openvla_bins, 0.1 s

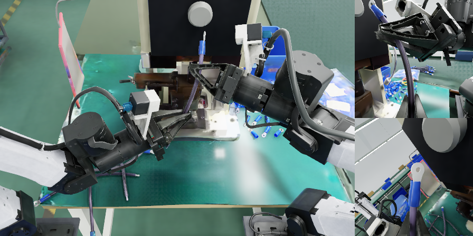R 35 -93 567, -87 -42 25, 32 -11 94, 6. L 14 -5 604, 89 -44 14, 44 70 -56, 7. Camera 708, 2 -67 -74

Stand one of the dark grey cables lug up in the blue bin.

129 128 127 130 129 129 0 128 128 128 128 128 128 94
